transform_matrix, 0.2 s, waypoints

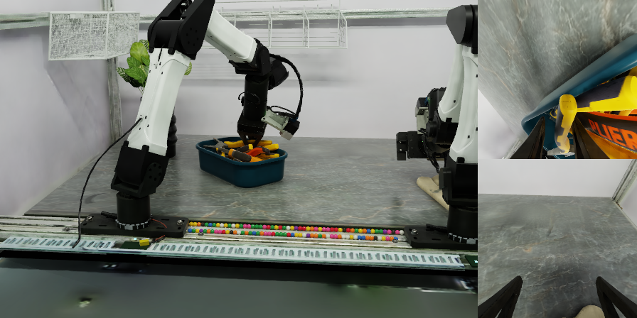R 377 -315 65, 90 3 -43, 3 -100 1, 92. L 393 106 72, 38 8 -92, -92 14 -36, 34. Camera -854 29 394, 96 8 -28, 9 -100 0
right matrix: 0.426 0.034 0.904 0.377 0.025 -0.999 0.025 -0.315 0.904 0.012 -0.427 0.065; gripper: 0.092
left matrix: -0.105 -0.920 0.377 0.393 -0.986 0.145 0.079 0.106 -0.127 -0.363 -0.923 0.072; gripper: 0.034

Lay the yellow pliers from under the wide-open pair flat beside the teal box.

right matrix: 0.426 0.034 0.904 0.377 0.025 -0.999 0.025 -0.315 0.904 0.012 -0.426 0.065
left matrix: -0.109 -0.924 0.365 0.392 -0.985 0.150 0.086 0.107 -0.134 -0.350 -0.927 0.070
